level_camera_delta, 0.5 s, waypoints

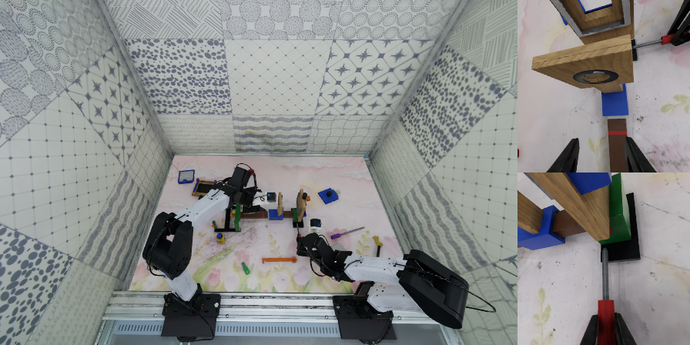R 176 868 329, -29 67 68, 93 37 3, 13. L 18 770 441, 63 75 20, -3 28 -96, 42. Camera 906, 0 78 62, 100 0 0

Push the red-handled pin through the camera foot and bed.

R498495507503502503487 L497506496500500503499
